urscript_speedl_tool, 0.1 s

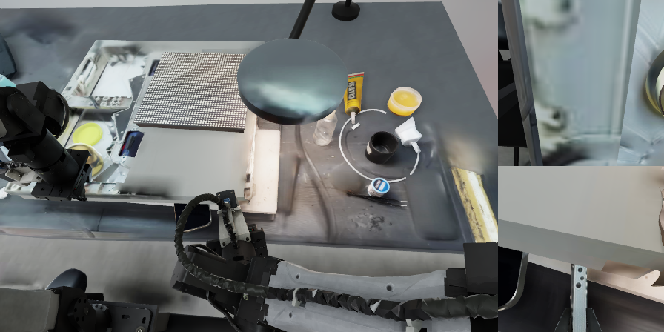R -56 526 150, -16 66 73, 98 1 20, 12. L -374 492 214, -13 99 -6, 4 7 100, 19. Camera 549, -5 88 48, 100 5 0

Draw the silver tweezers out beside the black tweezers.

speedl(in_tool([0.000, 0.000, 0.000, 0.00, 0.00, 0.00]), a=5) # right
rq_move(255) # right
speedl(in_tool([0.001, 0.001, 0.004, 0.00, 0.00, 0.00]), a=5) # left
rq_move(255) # left
